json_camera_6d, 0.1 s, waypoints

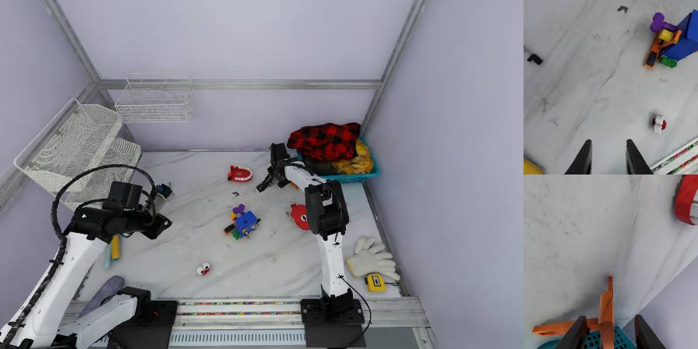R 72 12 1030, -7 16 98, -59 -80 9, 43. L -309 150 722, 24 20 95, 87 39 -30, 29. Camera 883, 1 -62 -79
{"right": {"position": [0.072, 0.012, 1.030], "rotation": [-0.804, 0.574, -0.156, -0.590, -0.803, 0.087], "gripper": 0.043}, "left": {"position": [-0.309, 0.150, 0.722], "rotation": [0.434, -0.897, 0.083, 0.869, 0.392, -0.302], "gripper": 0.029}}

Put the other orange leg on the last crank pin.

{"right": {"position": [0.071, 0.016, 1.036], "rotation": [-0.806, 0.572, -0.155, -0.588, -0.804, 0.091], "gripper": 0.042}, "left": {"position": [-0.309, 0.150, 0.722], "rotation": [0.437, -0.896, 0.076, 0.866, 0.396, -0.306], "gripper": 0.030}}
